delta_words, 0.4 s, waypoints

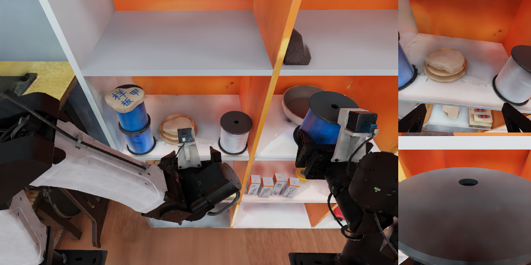R 247 366 307, 1 13 99, 100 1 -1, 75. L -21 488 350, -2 35 94, 99 -10 6, 94. Camera 862, -1 76 65, 100 1 0

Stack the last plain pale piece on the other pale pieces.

R right 0 tipaway 0 close 41 L left 21 down 21 away 73 tipnear 2 ccw 22 tipleft 5 open 1
